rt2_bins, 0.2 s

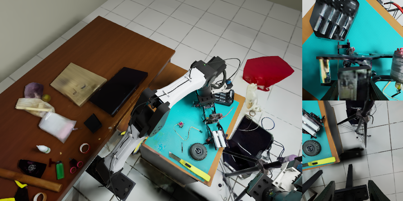R 221 -251 225, 28 -5 -96, -20 -98 0, 54. L 504 7 92, 22 -28 -94, -73 -68 3, 47. Camera 45 13 784, 40 26 -88, 54 -84 0

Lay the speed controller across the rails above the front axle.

0 128 128 128 128 128 128 106 128 128 127 128 128 128 154
